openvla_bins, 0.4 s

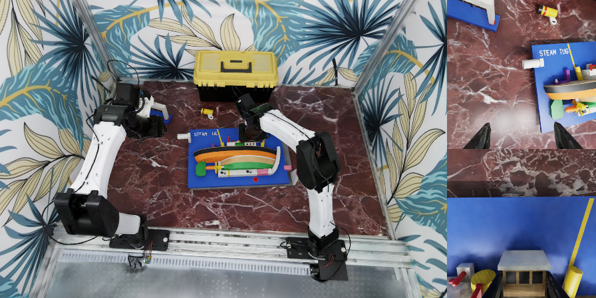R 105 -42 1074, -3 25 97, 100 -3 4, 38. L -227 -62 905, 24 8 97, 97 -5 -24, 61. Camera 979, 1 -50 -87

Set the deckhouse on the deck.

128 130 128 127 128 126 0 128 128 128 128 128 128 164
